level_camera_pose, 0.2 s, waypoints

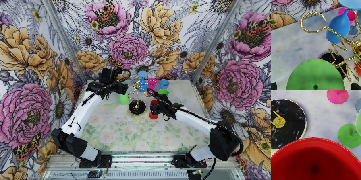R 155 743 463, -21 78 58, 93 -1 36, 80. L -97 557 514, 31 67 68, 91 0 -42, 93. Camera 878, 0 76 65, 100 0 0
R539686366479578558593499536080 L476639378531567568591500458093

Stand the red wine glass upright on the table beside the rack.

R538686366478577560593499536039 L477642379532567567590500457093
